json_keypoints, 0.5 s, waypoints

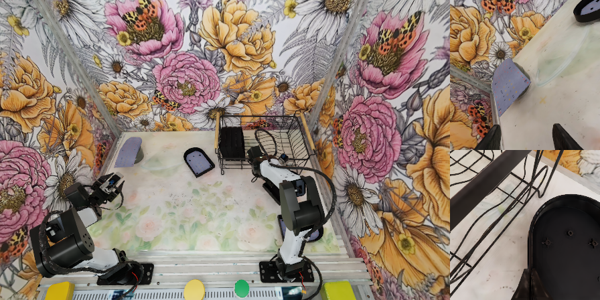R 377 -317 78, 31 -55 -77, -83 -55 6, 3. L 354 408 120, 93 -22 -30, -37 -70 -61, 54. Camera -125 -78 890, 64 0 -77, -1 -100 -1
{"right": {"points": [340.2, -250.5, 170.8, 387.0, -310.3, 77.1, 367.6, -323.2, 78.6]}, "left": {"points": [243.0, 435.3, 156.0, 340.6, 382.4, 97.2, 367.9, 434.5, 142.4]}}

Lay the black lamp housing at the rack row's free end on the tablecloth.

{"right": {"points": [335.3, -250.8, 171.6, 376.7, -313.8, 77.7, 360.3, -324.9, 80.0]}, "left": {"points": [271.9, 449.7, 136.9, 379.5, 415.8, 81.2, 397.4, 452.2, 144.8]}}
